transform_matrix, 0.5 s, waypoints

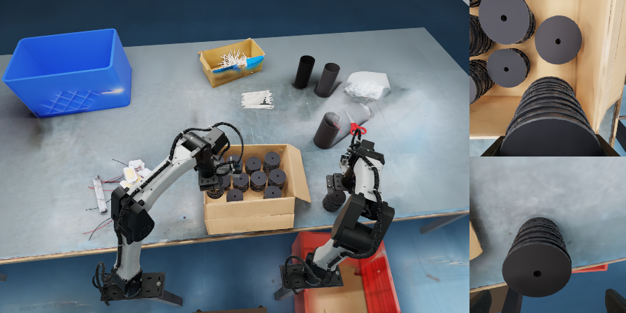R 261 -459 125, 2 -7 -100, -16 -99 6, 94. L 304 18 180, 3 -15 -99, -100 -2 -3, 67. Camera -125 -37 996, 55 -3 -84, -6 -100 0
right matrix: 0.987 -0.159 0.024 0.261 -0.157 -0.985 -0.069 -0.459 0.035 0.064 -0.997 0.125; gripper: 0.094
left matrix: 0.020 -0.999 0.031 0.304 -0.988 -0.024 -0.151 0.018 0.151 -0.027 -0.988 0.180; gripper: 0.067

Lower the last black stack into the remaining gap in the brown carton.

right matrix: 0.990 -0.141 0.027 0.264 -0.142 -0.990 0.004 -0.452 0.026 -0.008 -1.000 0.116
left matrix: 0.023 -1.000 0.008 0.306 -0.989 -0.024 -0.146 0.016 0.146 -0.004 -0.989 0.169; gripper: 0.026
